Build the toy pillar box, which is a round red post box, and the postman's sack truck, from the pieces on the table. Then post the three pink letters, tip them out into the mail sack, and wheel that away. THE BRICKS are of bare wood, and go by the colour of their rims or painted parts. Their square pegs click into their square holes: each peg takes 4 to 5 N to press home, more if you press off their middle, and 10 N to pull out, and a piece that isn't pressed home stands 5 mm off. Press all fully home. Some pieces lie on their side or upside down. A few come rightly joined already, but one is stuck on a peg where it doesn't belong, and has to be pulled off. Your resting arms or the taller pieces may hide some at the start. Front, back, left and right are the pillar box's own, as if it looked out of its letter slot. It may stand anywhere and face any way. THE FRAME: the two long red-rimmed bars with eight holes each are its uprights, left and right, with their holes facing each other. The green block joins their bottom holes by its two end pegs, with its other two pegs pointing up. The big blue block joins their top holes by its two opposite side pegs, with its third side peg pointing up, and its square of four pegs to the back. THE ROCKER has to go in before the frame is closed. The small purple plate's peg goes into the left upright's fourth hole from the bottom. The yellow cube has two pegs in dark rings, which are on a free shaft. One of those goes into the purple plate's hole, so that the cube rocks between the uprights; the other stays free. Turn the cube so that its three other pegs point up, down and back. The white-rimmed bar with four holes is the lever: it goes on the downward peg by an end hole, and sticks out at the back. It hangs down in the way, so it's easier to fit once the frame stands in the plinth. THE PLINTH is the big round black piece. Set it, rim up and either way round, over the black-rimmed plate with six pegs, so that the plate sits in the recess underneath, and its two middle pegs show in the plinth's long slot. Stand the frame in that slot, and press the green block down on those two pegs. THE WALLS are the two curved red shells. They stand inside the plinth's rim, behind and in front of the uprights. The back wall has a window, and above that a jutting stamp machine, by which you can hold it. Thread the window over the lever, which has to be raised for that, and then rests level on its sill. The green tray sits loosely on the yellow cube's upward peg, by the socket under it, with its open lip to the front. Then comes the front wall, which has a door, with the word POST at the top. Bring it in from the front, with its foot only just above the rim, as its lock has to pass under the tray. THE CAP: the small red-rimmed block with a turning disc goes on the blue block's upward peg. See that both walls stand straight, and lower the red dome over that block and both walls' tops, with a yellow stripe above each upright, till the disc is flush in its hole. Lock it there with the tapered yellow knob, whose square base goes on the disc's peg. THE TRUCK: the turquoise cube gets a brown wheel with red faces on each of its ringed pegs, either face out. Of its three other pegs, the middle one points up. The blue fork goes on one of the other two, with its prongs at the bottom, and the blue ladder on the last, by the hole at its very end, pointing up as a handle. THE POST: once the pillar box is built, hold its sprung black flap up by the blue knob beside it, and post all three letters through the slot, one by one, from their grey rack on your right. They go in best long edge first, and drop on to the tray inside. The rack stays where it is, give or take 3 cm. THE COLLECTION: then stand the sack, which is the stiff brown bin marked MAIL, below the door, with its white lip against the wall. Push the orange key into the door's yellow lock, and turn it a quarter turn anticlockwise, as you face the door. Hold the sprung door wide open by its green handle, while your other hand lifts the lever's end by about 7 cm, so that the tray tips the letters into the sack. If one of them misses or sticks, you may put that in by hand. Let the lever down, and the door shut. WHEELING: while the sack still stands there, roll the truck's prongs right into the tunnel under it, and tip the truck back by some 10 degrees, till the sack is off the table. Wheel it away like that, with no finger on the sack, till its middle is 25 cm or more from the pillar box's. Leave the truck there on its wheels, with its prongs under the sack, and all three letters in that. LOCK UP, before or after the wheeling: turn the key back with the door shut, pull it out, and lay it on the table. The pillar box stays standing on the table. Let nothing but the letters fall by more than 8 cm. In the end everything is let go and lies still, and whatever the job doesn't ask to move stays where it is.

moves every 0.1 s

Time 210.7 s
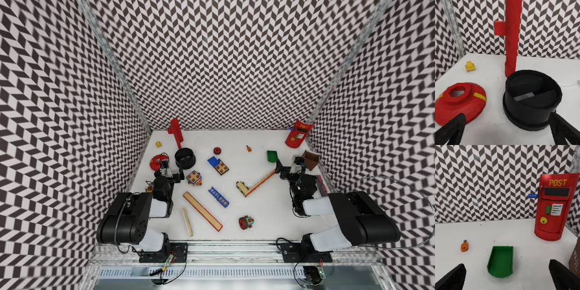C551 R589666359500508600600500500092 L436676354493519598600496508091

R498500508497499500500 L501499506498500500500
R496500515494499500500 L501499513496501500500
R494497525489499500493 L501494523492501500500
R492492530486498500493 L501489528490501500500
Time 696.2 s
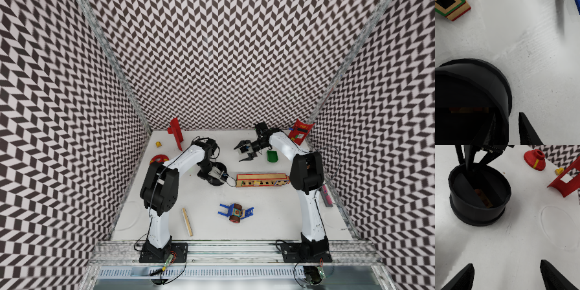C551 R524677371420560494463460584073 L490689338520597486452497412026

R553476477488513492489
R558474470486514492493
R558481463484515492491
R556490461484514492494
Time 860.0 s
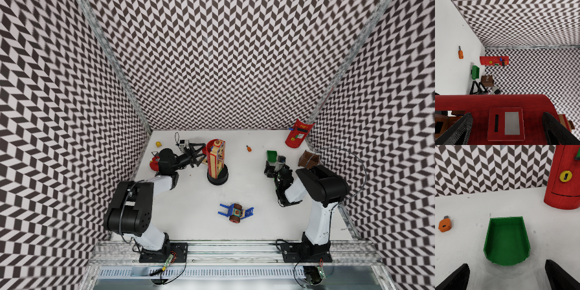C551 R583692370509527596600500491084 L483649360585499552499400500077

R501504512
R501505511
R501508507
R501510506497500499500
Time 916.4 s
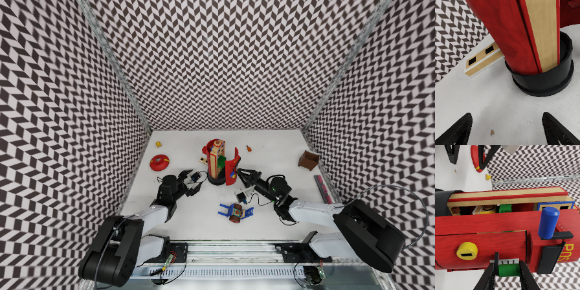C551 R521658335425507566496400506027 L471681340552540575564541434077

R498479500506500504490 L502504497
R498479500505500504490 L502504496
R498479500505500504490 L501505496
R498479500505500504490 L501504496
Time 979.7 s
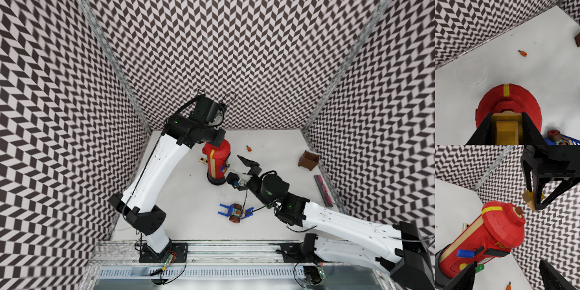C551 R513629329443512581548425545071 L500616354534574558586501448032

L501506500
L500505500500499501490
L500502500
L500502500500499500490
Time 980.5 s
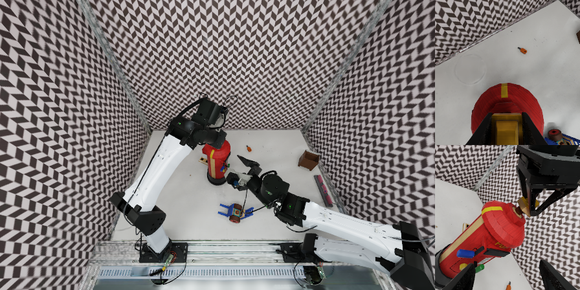C551 R513629329443512581548425545071 L500620354534575557585501448032

L498499499
L498498499
L498497499
L498498499
L498498499
L498498499
L498498499
L498498499
L498498499
L498498499
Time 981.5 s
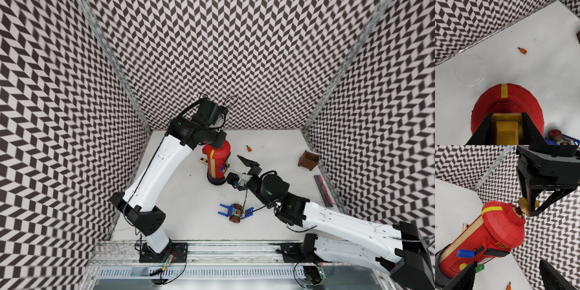C551 R513629329443512581548425545071 L500620354534575557585501448032

L498498499
L499499499
hold
hold
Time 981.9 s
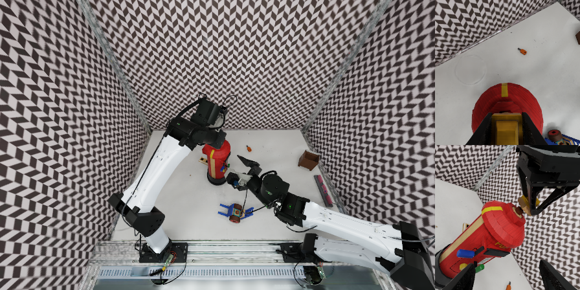C551 R513629329443512581548425545071 L500619354534574557585501448032

hold
L499501501
L498500501
L497501502
L496502502
L496503502
L496502502500500501490
L498500502
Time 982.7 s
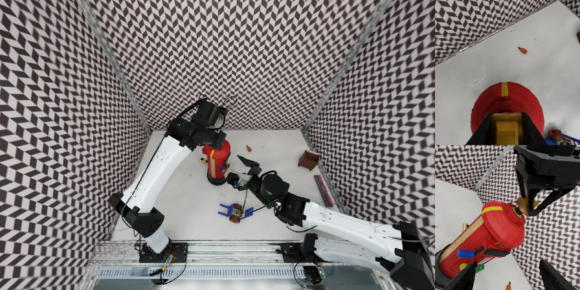C551 R513629329443512581548425545071 L500620353534575557586501448032

L498499502
L498500502
L498500502
L498500502
L498499502
L498500502
L498499502
L498500502
L498499502
L498499502
L498499502
L498499502
L498499502
L498499502
L498499501
L498499501
L498499501
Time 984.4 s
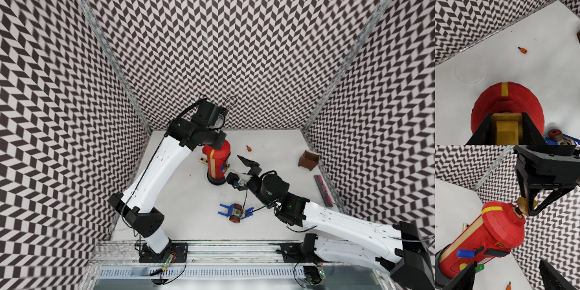C551 R513629329443512581548425545071 L500620353534575557585501448032

L498500502
L498500502
L498499501
L499499501
hold
hold
L499501501
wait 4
L500502500
L500503500500501501490
L500504500
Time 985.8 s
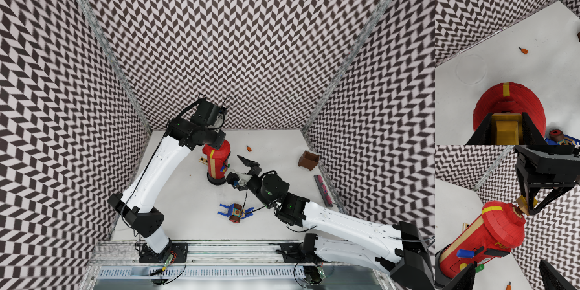C551 R513629329443512581548425545071 L499620354534575558585502448032

L500505500
L500506500499501501490
L500506500
L500505500
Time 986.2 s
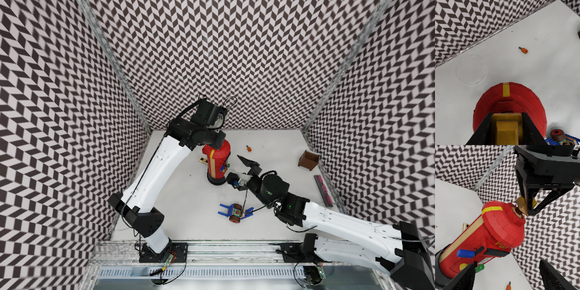C551 R513629329443512581548425545071 L500620354534575557585502447032

L500505500
L499505500
L500505500
L500505500
L499505500
L500505500
L500505500
L500505500
L500505500
L500505500
L499504500
L499502500
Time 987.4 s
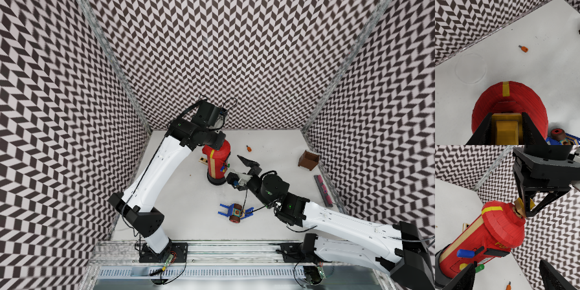C551 R513629329443512581548425545071 L499621354533576556585502447032

hold
hold
L500506499499500500490
L500513499499501500490
L498522497495501502490
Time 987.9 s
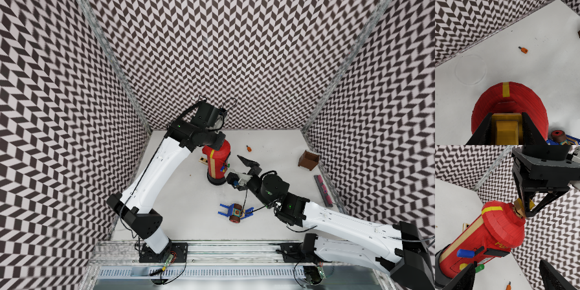C551 R513629329443512581548425545071 L499622354534574557585502447032

L497530495491501505490
L497529495490500506490
L496535493488500508490
L495540491486500509490
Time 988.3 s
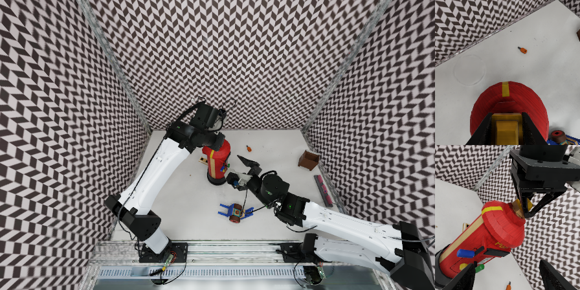C551 R513629329443512581548425545071 L499623354535574557584501446032

L494543490485500510490
L494542490485500510490
L493545489484500511490
L493548488483500511490
L492551487482500512490
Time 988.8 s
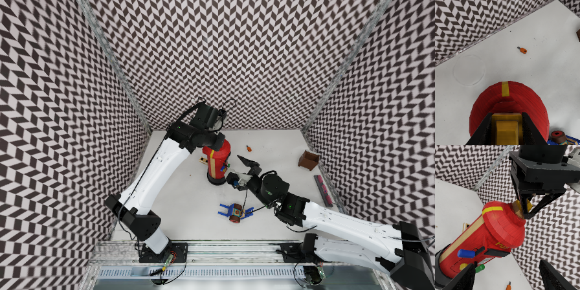C551 R513629329443512581548425545071 L500623354536574557584501446032

L491553486481500513490
L490555485480500514490
L490557485479500514490
L490556485479500514490
L490557485479500514490
L490556485479500514490
L490556485480500514490
L490556485480500514490
L490556485479500514490
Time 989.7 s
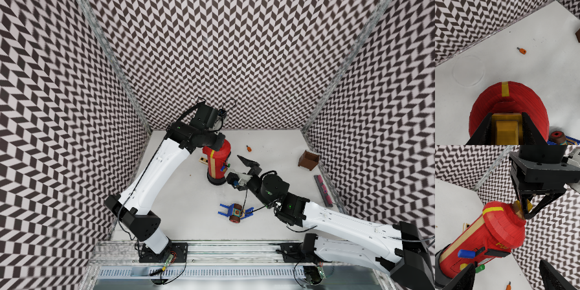C551 R513629329443512581548425545071 L500623354536574557584501446032

L490556485479500514490
L490556485479500514490
L492545488484500511490
L494534492488500508490
L497521495493500505490
L499508498497500502490
L501501499499500501490
L502494500502500499490
L502494500
L502495500
L502495500
L502495500
L502495500
L502495500
L501495500
L501495500
L501495501
L501495500
L501495501
L501495501
L501495501
L501495501
L501495501
L501495501
L501495501
L501495501
L501495501
L500495501
L500495501
L500495501
L500496501
L499496501
L499496501
L500496501501500499540
L500496501501500499540
L500496501501500499539
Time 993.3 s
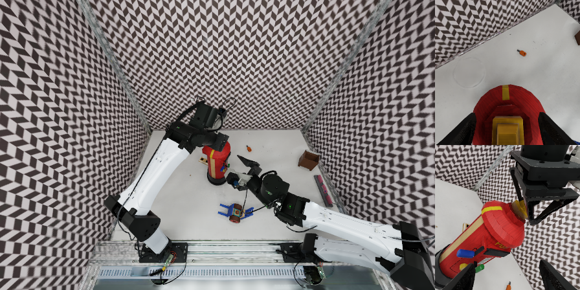C551 R513629329443512581548425545071 L500621355537572559584501446071

L500500499500500500508
L500502498
L500503497
L499503497
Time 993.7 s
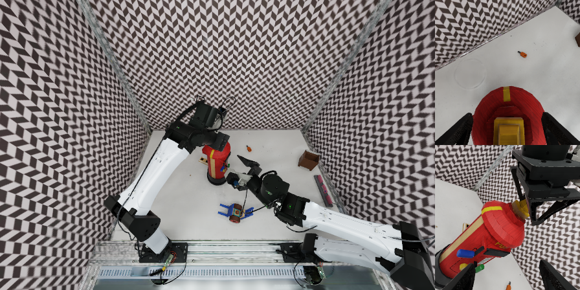C551 R513629329443512581548425545071 L500621355537571560585501447076

L499503497
L499503497
L500503497
L500504497
L500504497
L499504498
L499504497
L500504497
L500504497
L500504497
L499504497
L500504497
L499504497
L500504497
L499504497
L500504497
L500504497
L500504497
L499504497
L499504497
L500504497
L500504497
L500504497
L499504498
L500504497
L500504498
R505501506498502499500 L500502499
R511503511497504498500 L500500500500500500500
R520506518494506497500
R525505522492508497500 L500502500
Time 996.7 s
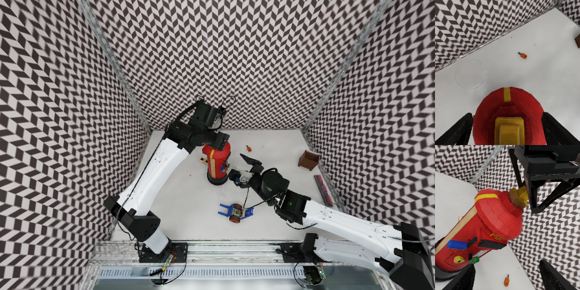C551 R518632333448517584548425545071 L500620355537571560585501447076

R537505526488511497500 L500502500
R546506528485514497500 L500502500
R559510527482517496490 L499500497
R566516523479518496490 L498498495
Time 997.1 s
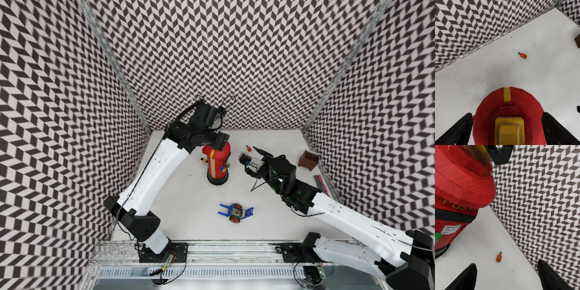C551 R535633345464529589555429545065 L500620355537571560585501447076

R571520514476519497488 L497495492
R574522506474520498493 L495493489
R574523499473520500489 L493491486498501501500
R573525494473521502492 L492491483497501501500
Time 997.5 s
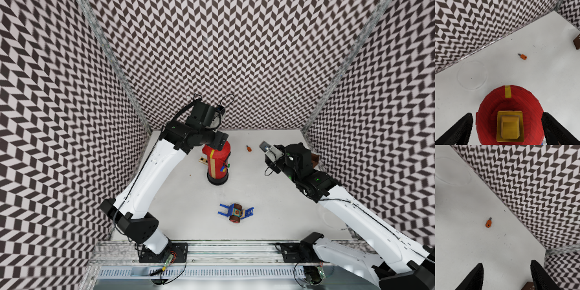C551 R561637351488549586565439544051 L499616353537570561585501447076

R567535500475519504489 L491490480496501501500
R560543508477517505493 L490491477495501502500
R557550514479515507490 L494492472493502504500
R554550516480513508493 L498495467491502505500
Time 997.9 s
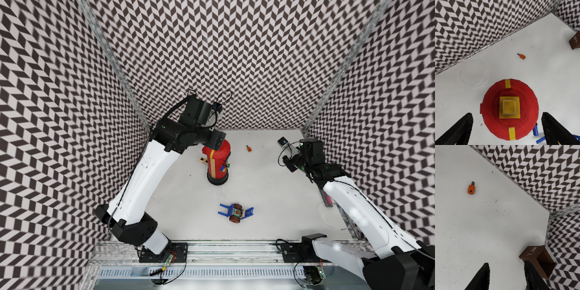C551 R582648354503565576576450540039 L496611349538569562585501447076

R555544512484513511493 L506504459487501509493
R555539509487513512500 L512517455483500513493
R556537504489513513500 L511528449488496518482
R556536502490513514500 L505536444493493522486
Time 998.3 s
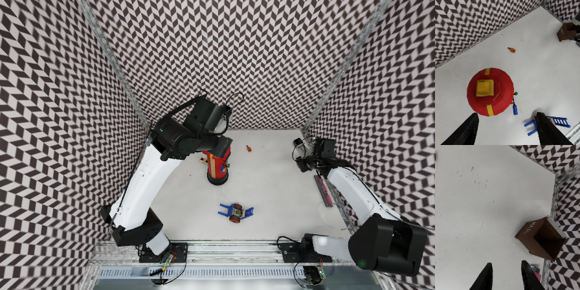C551 R607665356510579561589466529033 L503607333536575556582504443060

R553534498492513515500 L492538444504489520478
R549531496494512515500 L481529450516486515485
R541527493496510514500 L479530477518486508489
R536523493497509513500 L489530505516487501500
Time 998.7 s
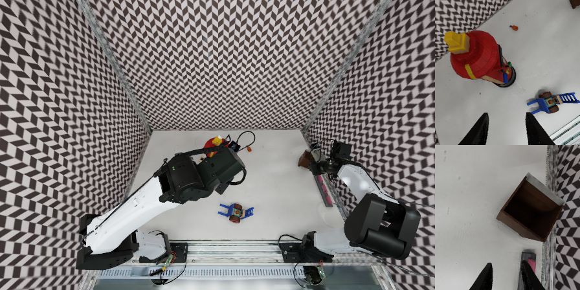C551 R626676352510585552597480514033 L500619314522574563581522446040

R529519494499507511500 L499535522510488499500
R525517494499506510500 L507539523506492500500
R520515494500505509500 L507534518504495499500
R518514494499505509500 L503528514503497499500
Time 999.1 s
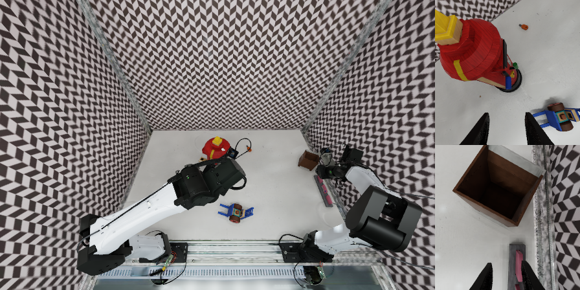C551 R635681349508586550599488505033 L501630319517571568585525453039

R514512494500504508500 L500522511503498499500
R512511493500503507500 L499520509
R509509494500502507500 L499521508
R506510493499502506500 L498521507
